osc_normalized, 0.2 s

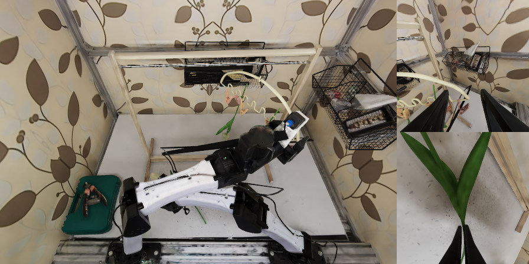R 205 121 66, 47 -16 -87, 54 -72 43, 4. L 237 -219 452, 56 -83 -3, -83 -55 -9, 59. Camera -125 53 892, 64 1 -77, 0 -100 -1

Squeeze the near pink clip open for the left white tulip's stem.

[-0.003, -0.135, 0.054, -0.120, -0.147, 0.137, 0.99, 0.000, 0.000, 0.000, 0.000, 0.000, 0.000, -0.29]
